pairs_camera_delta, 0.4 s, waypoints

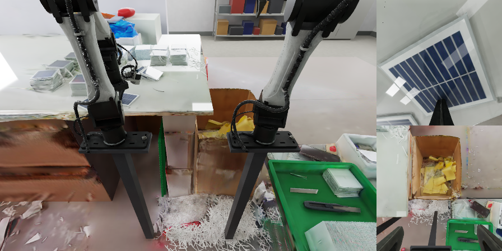R 273 -363 591, 1 37 93, 100 -2 0, 92. L -293 -112 774, -4 72 69, 70 52 -50, 0. Camera 1205, 0 -77 -64

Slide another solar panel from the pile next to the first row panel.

R: position x=+0 y=+0 z=+0 rotation rx=+0.0 ry=-0.1 rz=+0.0 grip=+1 | L: position x=+10 y=-30 z=-11 rotation rx=-0.3 ry=-0.3 rz=-0.1
